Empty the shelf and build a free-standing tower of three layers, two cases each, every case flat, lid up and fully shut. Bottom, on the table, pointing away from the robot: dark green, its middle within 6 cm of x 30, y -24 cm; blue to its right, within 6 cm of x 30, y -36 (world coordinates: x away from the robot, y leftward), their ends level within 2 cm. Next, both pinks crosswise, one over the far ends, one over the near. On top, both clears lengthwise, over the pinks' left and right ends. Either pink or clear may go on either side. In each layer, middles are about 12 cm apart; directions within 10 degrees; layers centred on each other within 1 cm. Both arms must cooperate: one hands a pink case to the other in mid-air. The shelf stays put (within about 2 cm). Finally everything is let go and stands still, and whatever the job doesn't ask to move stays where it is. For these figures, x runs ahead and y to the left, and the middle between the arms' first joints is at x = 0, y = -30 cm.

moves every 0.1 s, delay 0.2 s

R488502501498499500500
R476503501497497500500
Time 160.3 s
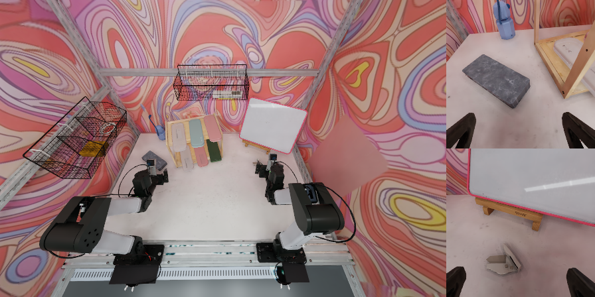C550 R561674370506532594600500493093 L407677360488540591599511508093

R455506503494495501500
R440505505493494501500
R431505507492494501495
R430510506490496501495
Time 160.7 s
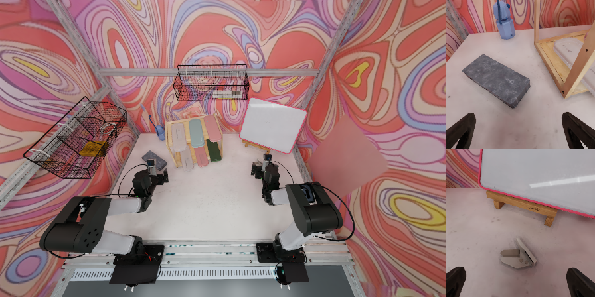C550 R552676369501536593600500499093 L407677360488540591599511508093

R431516505487497500500
R432518504486497499500
R432517503486497498500
R432517502487497498500
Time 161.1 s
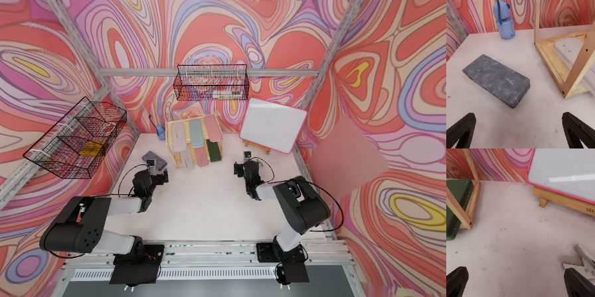C550 R525677372489543589599501511089 L407677360488540591599511508093

R436518501487497497495
R440518500487497497495
R456516500489498497500
R468513499491499497500
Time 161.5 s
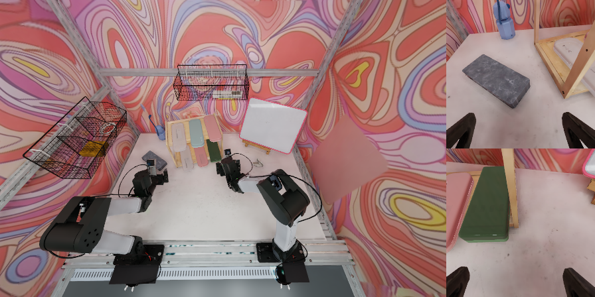C550 R498680373481554582598503521084 L407677360488540591599511508093

R486510498494501497500
R495508498496502498500
R500505499498502498500
R500502501
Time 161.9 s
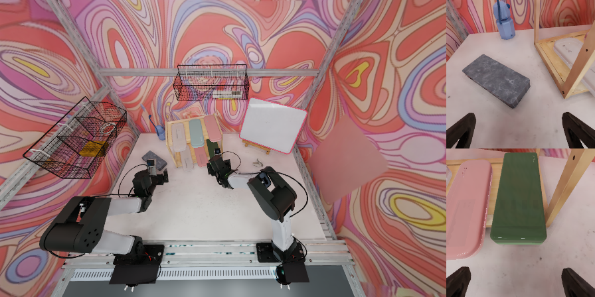C550 R490683373480560577597503523084 L407677360488540591599511508093

R499501501
R498500502
R498500502
R498500502
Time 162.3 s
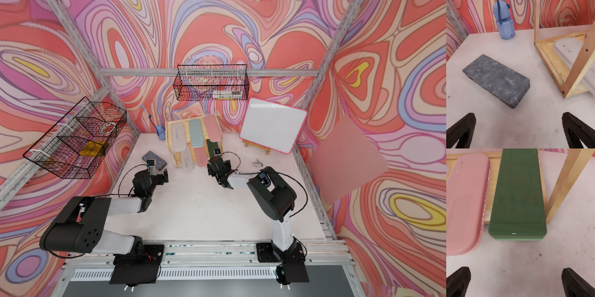C550 R490684373481561577597502523084 L407677360488540591599511508093

R498499502
R498499502
R498499502
R498499502
R498499502
R498499502
R498500501
hold
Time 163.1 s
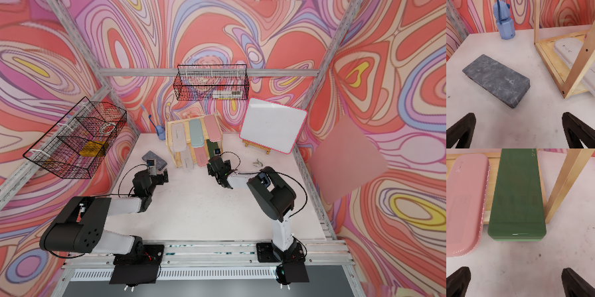C550 R490684373482561577598502522084 L407677360488540591599511508093

hold
hold
hold
hold
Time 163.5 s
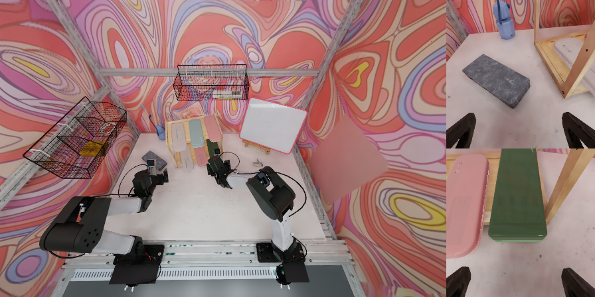C550 R490684373482561577598501521084 L407677360488540591599511508093

R500504506
R500509512
R499512518
R497511522
R497507526
R497504528
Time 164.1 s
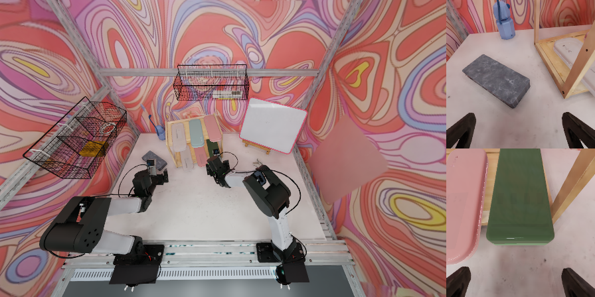C550 R488688376483562576598501521084 L407677360488540591599511508093

R497503527501498502500
R497505526501497501500
R498503518501497500500
R500502509
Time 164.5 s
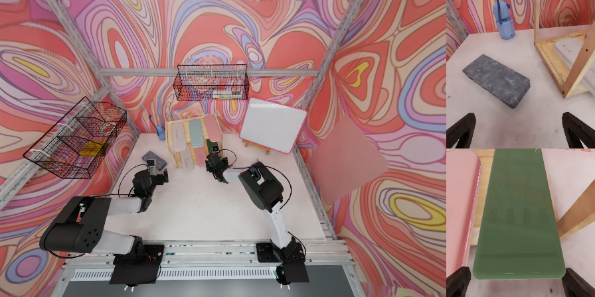C550 R487690384483561577598502520084 L407677360488540591599511508093

R501500503
R501499503
R501499503
R502499503
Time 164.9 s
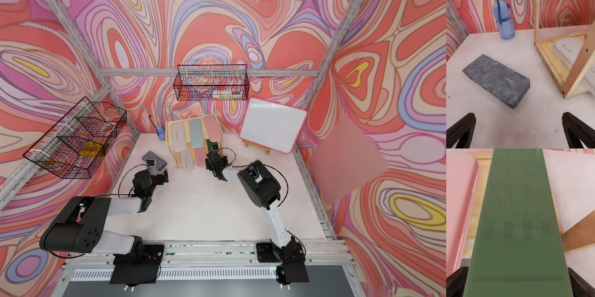C550 R486691386483561577598502520084 L407677360488540591599511508093

R501499503
R501499503
R502499503
R502499503
R502499503
R502499503
R502499503
R502499503
R501499502
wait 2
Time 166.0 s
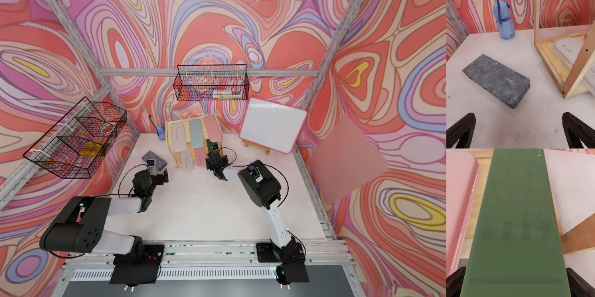C550 R487691387482561577598501522084 L407677360488540591599511508093

hold
hold
R500499500500500501460
R500500500500500501460
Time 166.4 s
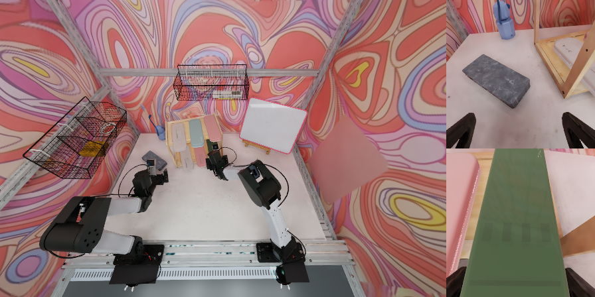C550 R487691387481561577597502522084 L407677360488540591599511508093

R500500499500500500460
R500500499500500500460
R500490493500500500460
R500480488
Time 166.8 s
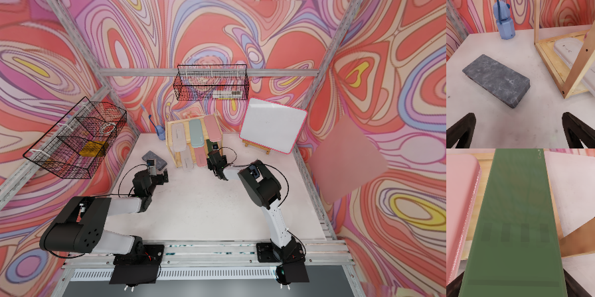C550 R487691387481561577597502523071 L407677360488540591599511508093

R504472470
R509464454
R512460437
R511459431503502503490
R515464426503503503490 L509490496499499499500
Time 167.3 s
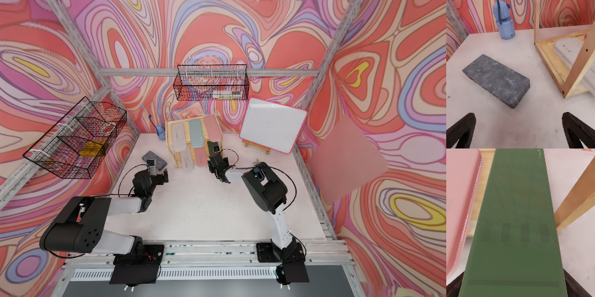C550 R490686375481563575597500524071 L407677360488540591599511508093

R519469426502504502490 L518480492498498499500
R517474425502506502490 L532461486496497497500
R514478425502508502490 L541447482495494496500
R496493429501512501490 L544445478491491495500
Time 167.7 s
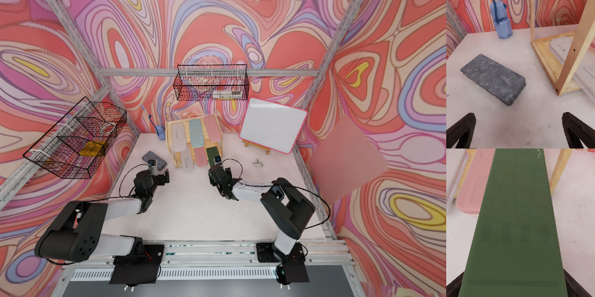C550 R492678353479562575596501527071 L411674359490541590599511506093

R484507434500516500490 L543454473486488496500
R474519440500519499490 L542467476482486498500
R471522446501522499490 L542472480481485499500
R474520453502523500490 L544477491483485500494
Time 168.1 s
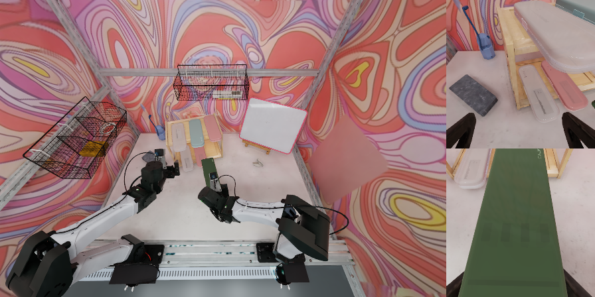C550 R483678326480563575597501524071 L436647355495542591600502505093

R479519457504523500490 L546480500484485501494
R495520472505519500490 L545485510486486501492
R508522486505515499490 L544487516488487501500
R518519498506511498490 L530494514491489502500
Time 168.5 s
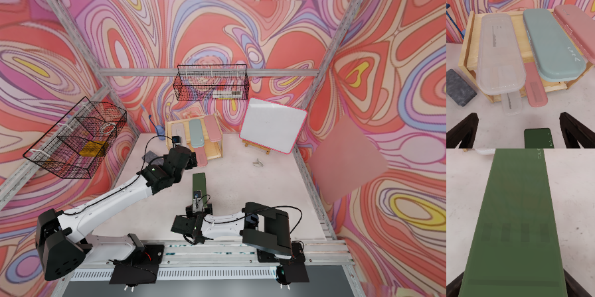C550 R469686312489565575599503512071 L455636357492552585599499511087

R516515504506509497490 L519499509493491503500
R512506504506506498490 L502503500494494504500
R511501503505504498490 L494503497496495504500
R510499501503503498490 L491502495498496504500
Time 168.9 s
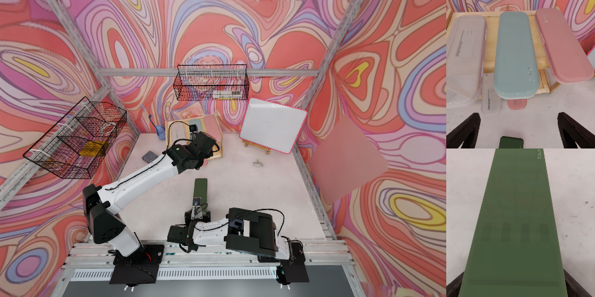C550 R469693309495564577600503504071 L470633364487558580598497518083

R510499500503502497490 L492501496499497503500
R510499500503502497490 L493499498500497503500
R510499500503502496490 L494499498500497503500
R510499501503502496490 L494499498500497503500
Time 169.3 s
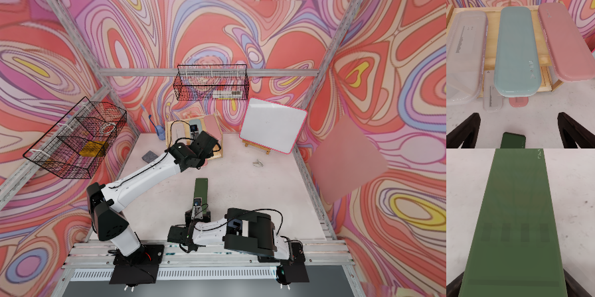C550 R469693309495563578600504503071 L470633364486560578598499519083

R511499501503502496490 L494499498500497502500
R511499501503502496490 L495498499500497502500
R510499500503502496490 L495498499500498502500
R510499500503502496490 L495498499500498503500
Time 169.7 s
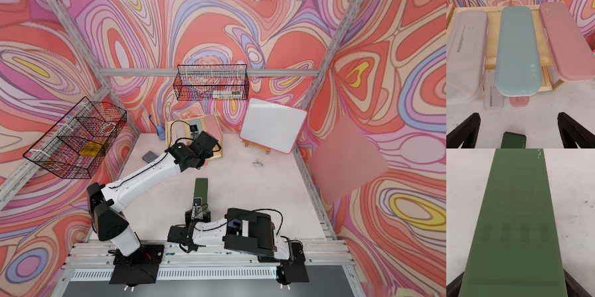C550 R469693309495563578600504503071 L469634364485560578598499519083

R510499500503502496490 L495499499500498503500
R511499501503502496490 L495499499500498503500
R511499501503502496490 L495499499500498503500
R510499501503502496490 L495499499500498503500
R510499501503501496490 L495499499500498503500
R510499501503501496490 L496499499
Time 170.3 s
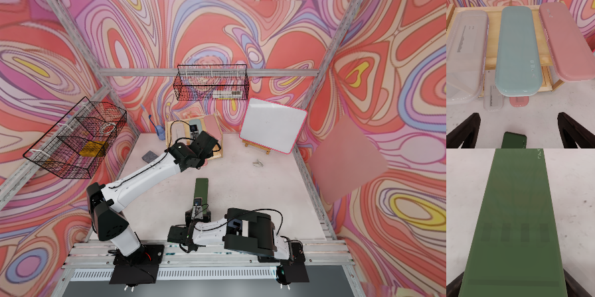C550 R469693309496563578600505502071 L469633364485560578598499520083

R509499501503501496490 L497499499
R509499501503501496490
R509499502503501496490
R510499502503501496490
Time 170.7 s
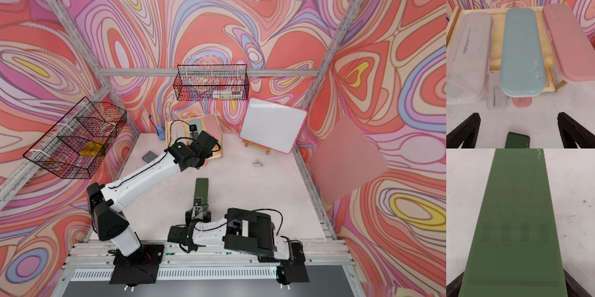C550 R469693309496563578600505502071 L468633363482560578598501521083

R510499502503501496490
R509499501503501496490
R509499501503501496490
R509499501503501496490
R509499501503501496490
R509499501503501496523 L499501512
R509499502503501496523 L499503524
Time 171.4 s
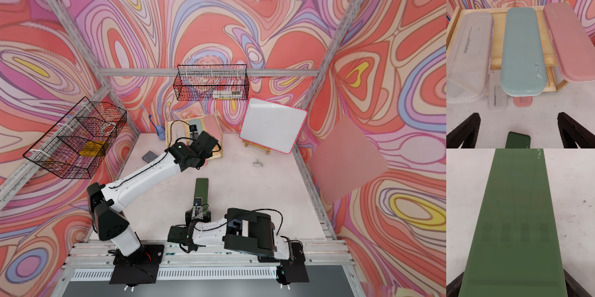C550 R470694309496563578600504502071 L468633363482560578598502521083

R507499502502501497520 L498506534500500499500
R506501500 L496509540
R504489495 L497512534500502498500
R504477491 L501513528500504498500
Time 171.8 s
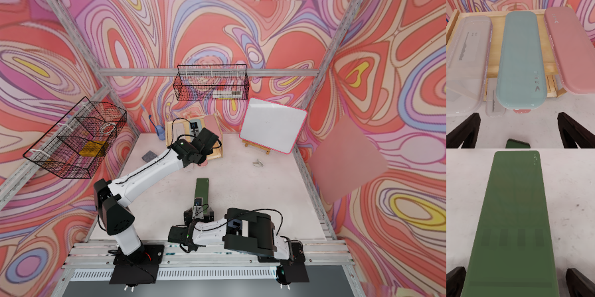C550 R471693310498561579600502501092 L467635371479560577597502524083

R503456484 L503514522500505498500
R499435479 L503515520500504498500
R517433490501488504500 L502513514500504498500
R541443504502478502500 L502511508499503499500
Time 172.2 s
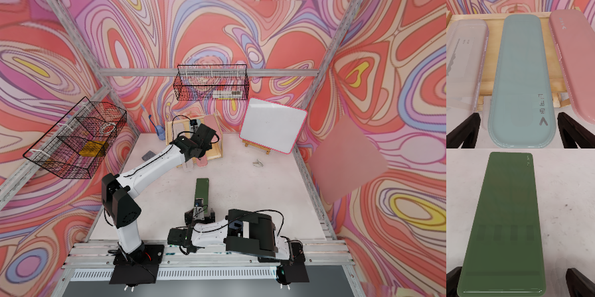C550 R472689307501561579600498501092 L466638378480560578597501524083

R565464518503467499500 L502508504499503499500
R559476528502461500500 L502506503499503499500
R547481529502454503500 L502507503499503500500
R536479527503448504500 L502507502498503500500
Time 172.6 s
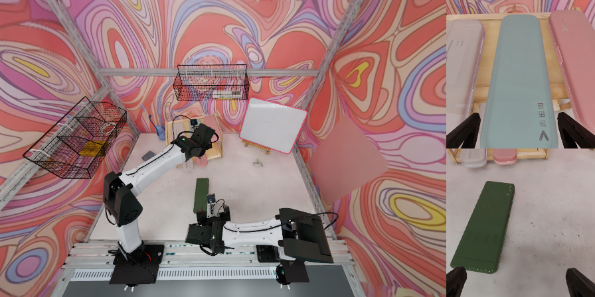C550 R492674309488561578599498517092 L466639380481559578597500524083

R531476523505443505500 L501507502498503500500
R529475519507438505500 L501507502498503500500
R529479512508433504500 L501507502498503500500
R535481510508428505500 L501507502498503500500
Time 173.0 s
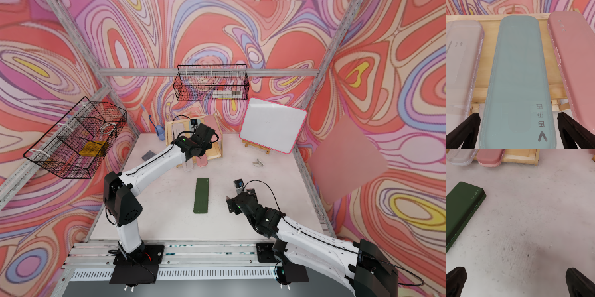C550 R519670324463562569589502545092 L466639380481559579597500523083

R544477510508427508500 L501508502498503500500
R549464515511427514500 L501507502
R542458511514433519500 L500507502
R539458508515441522500 L500507501
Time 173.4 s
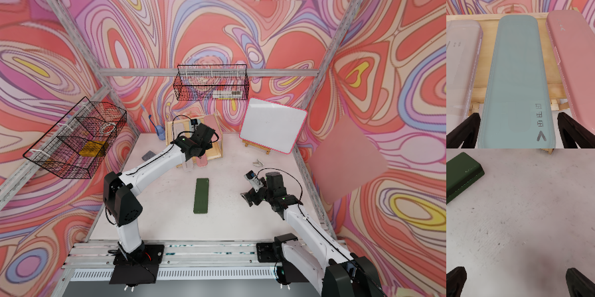C550 R532674330448571547570504571092 L466639380482559579598500522083

R530461503515454523500 L499507501
R519466499514466522500 L499507501
R506469493513476521500 L499506501
R492472489511484517500 L499505502
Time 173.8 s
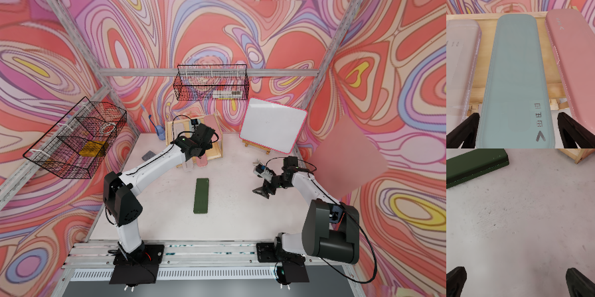C550 R545671336428567521533507594092 L467639380483560578598500522083

R485475488508491514500 L499505502
R486477494506495511500 L499505502
R489479499506498510500 L499505501
R490480500505499509500 L500505501
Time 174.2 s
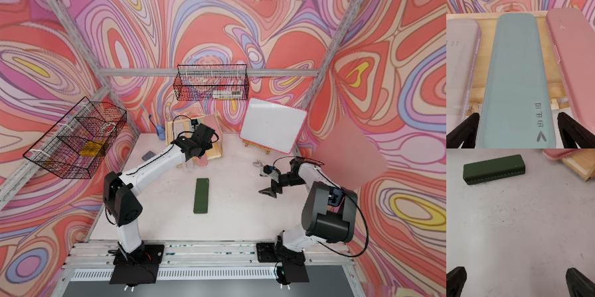C550 R545669333422561515522505598092 L467639380483560578598500522083

R490481501505499509500 L500504501
R490481501505499509500 L500503501
R491481501505499509500 L500503501
R491481501505500509500 L500503501
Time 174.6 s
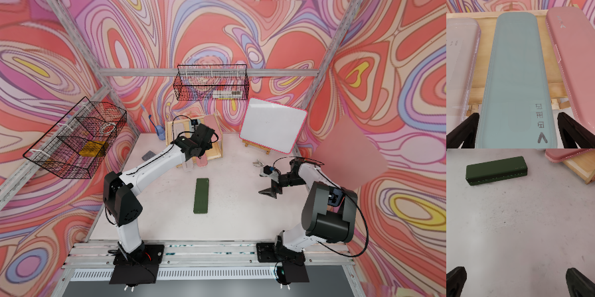C550 R545668333422560514521504598092 L466640380483560578598500521083

R491481502504500509500 L500503501
R491481502504500509500 L499503501
R491481502504500509500 L500503500
R491481502504500509500 L500502500
